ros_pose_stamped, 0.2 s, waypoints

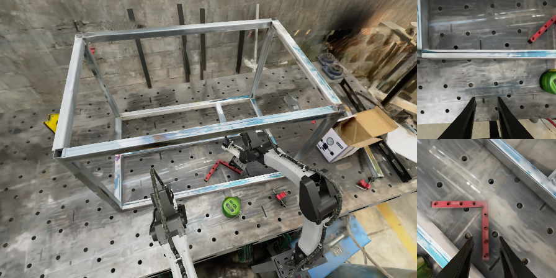R 458 -95 70, 37 32 -87, 63 -77 -1, 41. L 287 226 148, 41 -4 -91, -8 -100 0, 36. Camera 58 188 954, 52 -20 -83, -31 -95 3
right_pose: {position: {x: 0.4581, y: -0.0954, z: 0.0704}, orientation: {x: -0.912, y: -0.325, z: -0.236, w: 0.090}}
right_gripper: {position: 0.0414}
left_pose: {position: {x: 0.2866, y: 0.2255, z: 0.1483}, orientation: {x: 0.977, y: -0.041, z: 0.209, w: 0.011}}
left_gripper: {position: 0.0362}

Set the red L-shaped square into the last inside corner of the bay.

right_pose: {position: {x: 0.4586, y: -0.0935, z: 0.0556}, orientation: {x: -0.912, y: -0.324, z: -0.235, w: 0.089}}
right_gripper: {position: 0.0412}
left_pose: {position: {x: 0.2866, y: 0.2254, z: 0.1485}, orientation: {x: 0.977, y: -0.041, z: 0.209, w: 0.011}}
left_gripper: {position: 0.0363}
